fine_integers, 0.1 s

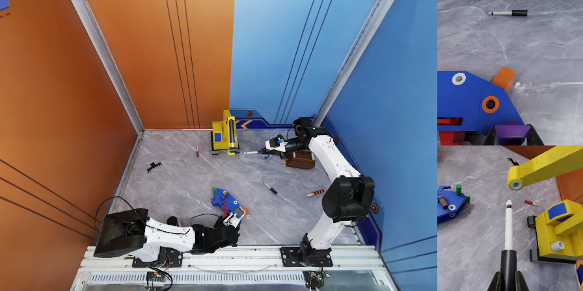R 372 -151 245, 16 84 -52, 91 8 40, 14. L 122 -23 72, 58 -58 -57, -71 -70 -2, 27. Camera -128 55 874, 65 0 -76, 0 -100 0
37214,-15102,24491,-14408,-19533,-12230,1353,12241,-2256,7238,23134,-9845,12205,2747

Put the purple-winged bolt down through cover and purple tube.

37208,-15075,24501,-14405,-19531,-12236,0,12183,-1897,6057,23329,-10051,12089,2322
